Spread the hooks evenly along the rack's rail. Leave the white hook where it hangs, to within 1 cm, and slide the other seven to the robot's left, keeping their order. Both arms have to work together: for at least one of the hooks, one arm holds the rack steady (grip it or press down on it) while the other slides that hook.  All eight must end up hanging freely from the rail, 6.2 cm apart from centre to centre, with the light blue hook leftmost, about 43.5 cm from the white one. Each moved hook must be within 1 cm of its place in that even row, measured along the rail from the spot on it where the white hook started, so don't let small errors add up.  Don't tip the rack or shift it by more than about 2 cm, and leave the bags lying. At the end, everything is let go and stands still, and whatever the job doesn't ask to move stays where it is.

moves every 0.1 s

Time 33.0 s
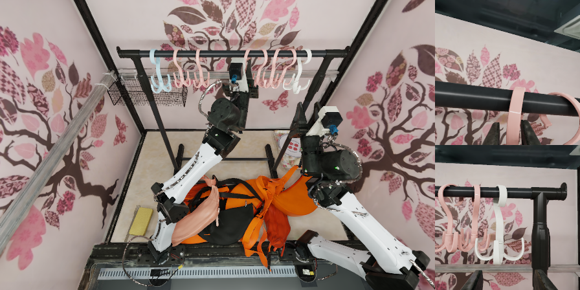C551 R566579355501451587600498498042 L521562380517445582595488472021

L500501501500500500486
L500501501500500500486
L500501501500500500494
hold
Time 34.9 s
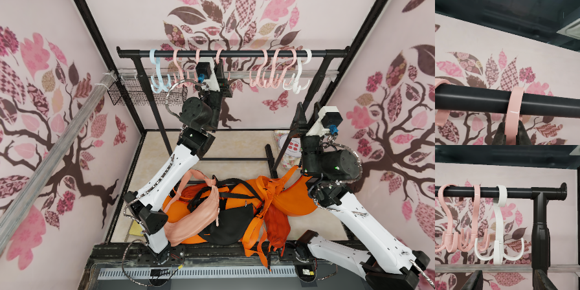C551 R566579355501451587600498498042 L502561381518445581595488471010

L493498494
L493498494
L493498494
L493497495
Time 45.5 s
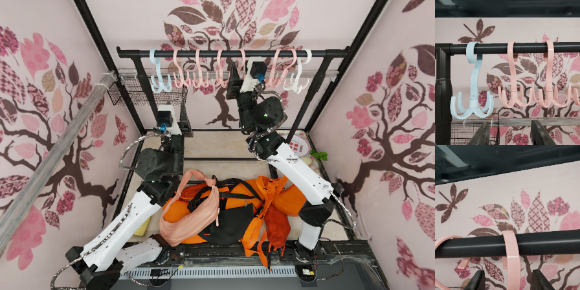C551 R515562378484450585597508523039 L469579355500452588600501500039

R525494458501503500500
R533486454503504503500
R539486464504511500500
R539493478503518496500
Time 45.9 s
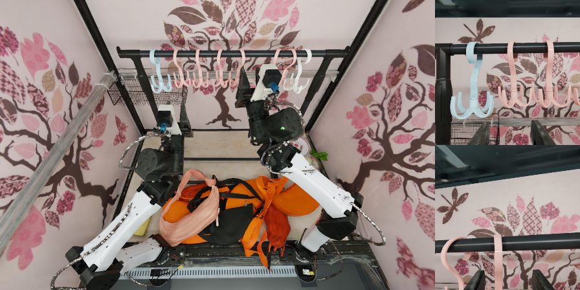C551 R523559367487448584598507519039 L469579355500452588600501500039

R536505493501523491500
R532512500499525488500
R525510500499520491500
R528505499499518492495
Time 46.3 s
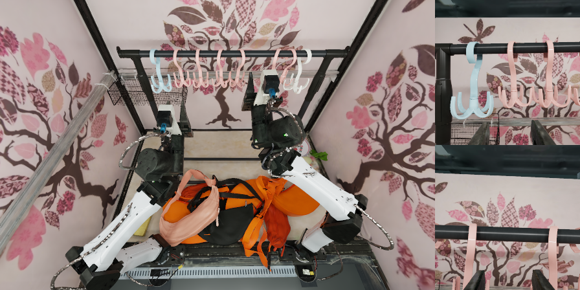C551 R529563367497449586600496501038 L469579355500452588600501500039

R531501498500517494495
R532500498501517494500
R527500497501514496500
R521499499500513496500
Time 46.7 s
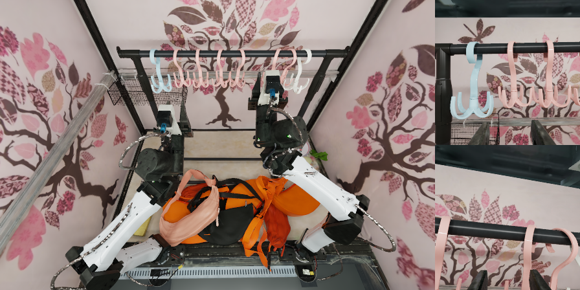C551 R535563368505448585599490488034 L469579355500452588600501500039

R517499500500512496500
R515498503500512496500
R512499504500511496500
R509499506499510496500
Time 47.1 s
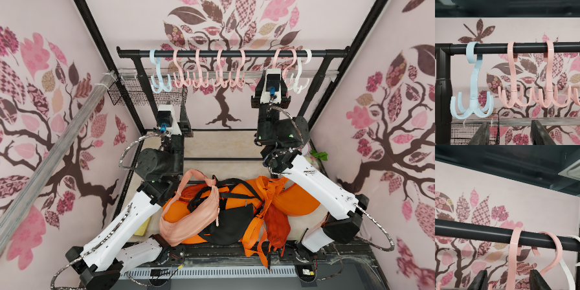C551 R539562369511447584597486479034 L469579355500452588600501500039

R506500508499509497500
R505500506499507498500
R505501503499505499500
R504501501499503499500
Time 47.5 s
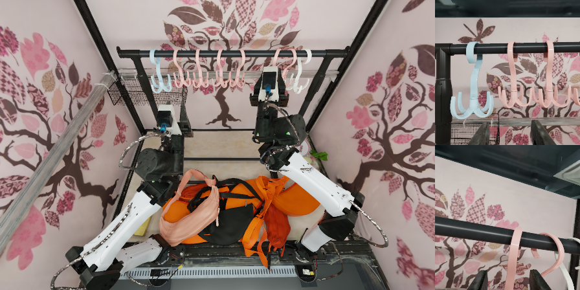C551 R539562371513447584595483474034 L469579355500452588600501500039

R504500500
R504500500
R504501499
R504500499
R504500499
R504501500
R504501499
R504500499
R504501499
R504500499
R504500499
R504501499
R504501499
R504501499
R504500499
R504500499
R504500499
R503500499
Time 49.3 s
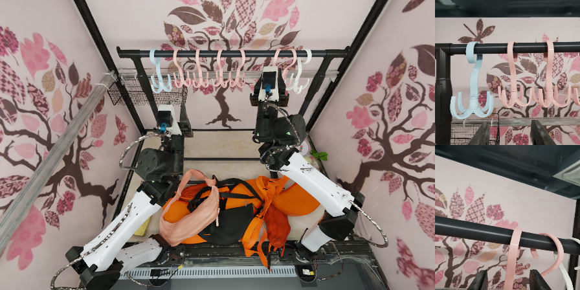C551 R539562371514447584595483474034 L469579355500452588600501500039

R503501499
R503500499
R503500499
R503500499
R502500499
R503500502500499502500
R504500505501498503500
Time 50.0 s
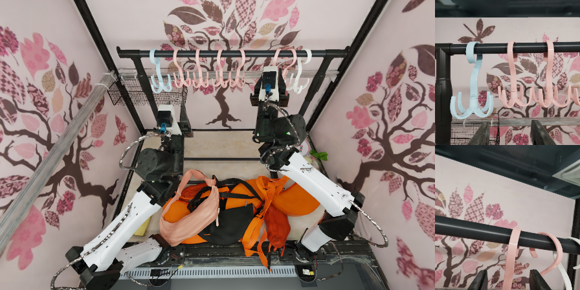C551 R540562371514448584595483473034 L469579355500452588600501500039

R505498513501498503500
R504496519500497502500
R500495521500497501500
R495498521500496499500
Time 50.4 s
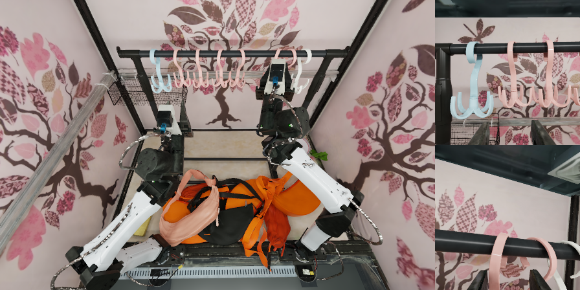C551 R544560375518447583595487471034 L469579355500452588600501500039

R491502517499496498500
R490503514499496498500
R491503509499496498485
R493502505500497499485
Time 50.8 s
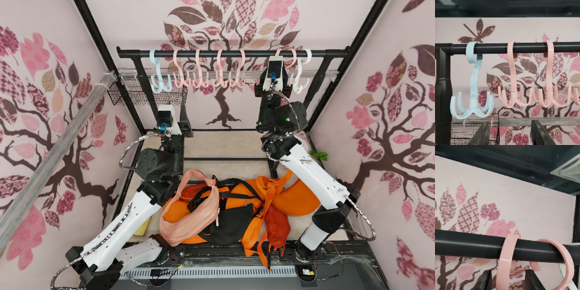C551 R543560379516448584595486473024 L469579355500452588600501500039

R494501503500497499492
R494501502
R494501502
R495501502
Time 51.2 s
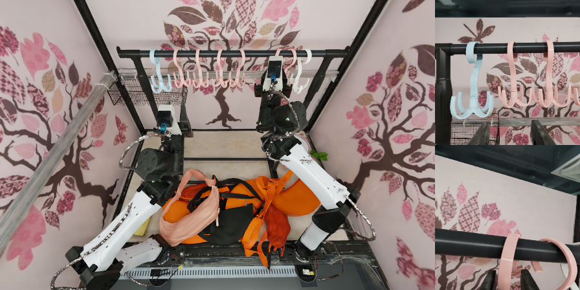C551 R543560379516448584595486473020 L469579355500452588600501500039

R495501502500498499487
R495501502500498499487
R495501502500498499495
R495501502
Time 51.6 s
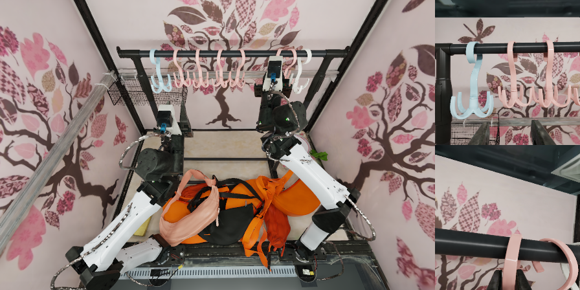C551 R543560379516448584595486473010 L469579355500452588600501500039

R495501502
R495501502
R494500502
R493499501
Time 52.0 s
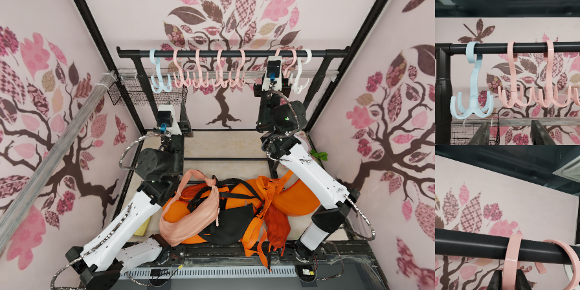C551 R542560380515448584596486474010 L469579355500452588600501500039

R488498500
R484497499
R478498498
R474501497
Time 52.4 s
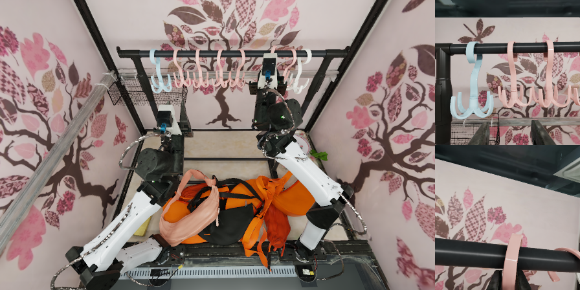C551 R538559380514447584596487476010 L469579355500452588600501500039

R477503497
R482503497
R490501496
R495500495
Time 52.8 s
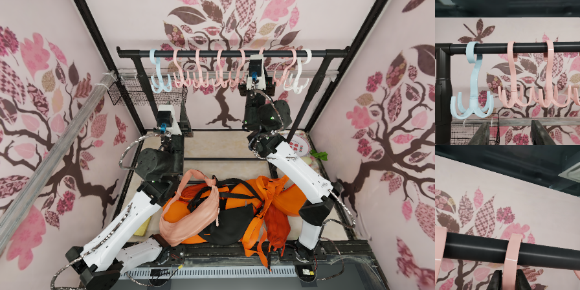C551 R531560380512447584596484477010 L469579355500452588600501500039

R499500496
R501500496
R501500497
R501500497
R501500497
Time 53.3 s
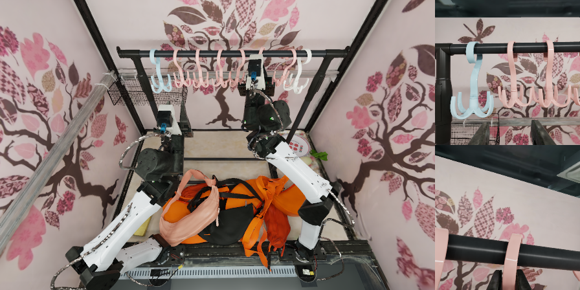C551 R531559380513447584596485476010 L469579355500452588600501500039

R500501497
R500501497500501501530
R500501497500501501530
R500501497500501501518
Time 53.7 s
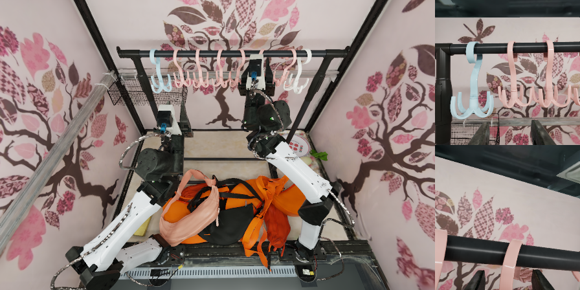C551 R531559380513447584596485476039 L469579355500452588600501500039

R500502498
R499502498
R499502498
R502501488
R504501477
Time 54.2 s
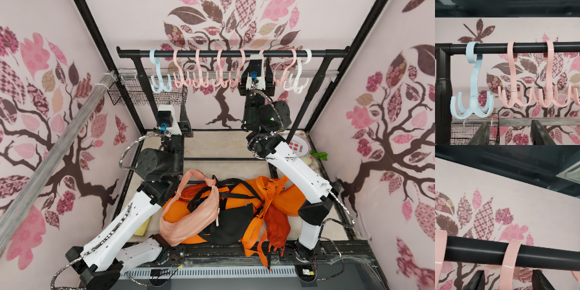C551 R530560379513447584596484476039 L469579355500452588600501500039

R510501465499500501500
R522495453500499504500
R531488453501499506500
R541489465502493511495
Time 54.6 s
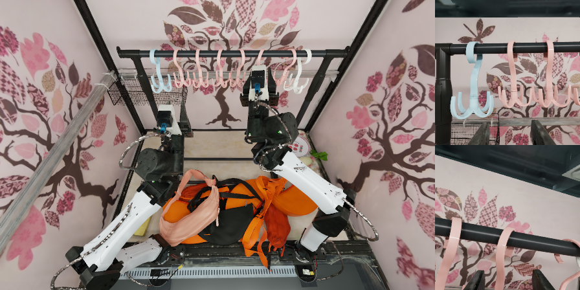C551 R533560369509448585597484480038 L469579355500452588600501500039

R544496480501487514495
R541507493500480514493
R536510501499477513500
R519510501499480510500
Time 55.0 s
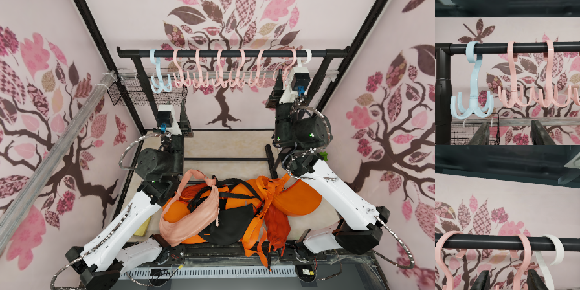C551 R549560366506448585600497492031 L469579355500452588600501500039

R509510502499479508500
R505512505498481507500
R507513506498482505500
R510509503499485506500
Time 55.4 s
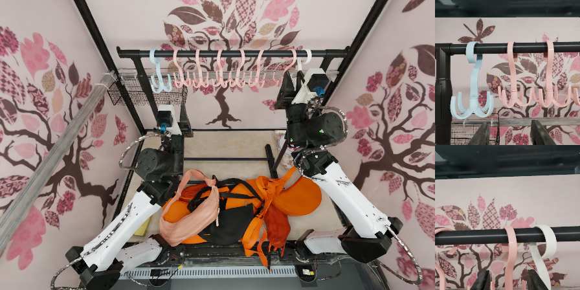C551 R553562368496449586600504507031 L469579355500452588600501500039

R505505497500488505500
R502502498500488505495
R500501501500488505495
R502501504500488505500
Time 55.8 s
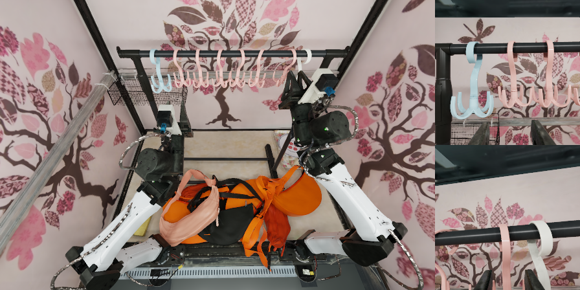C551 R555563369489449585598509518026 L469579355500452588600501500039

R502500503500489505500
R499499503500490505500
R498498504500491504500
R497498502500494503500
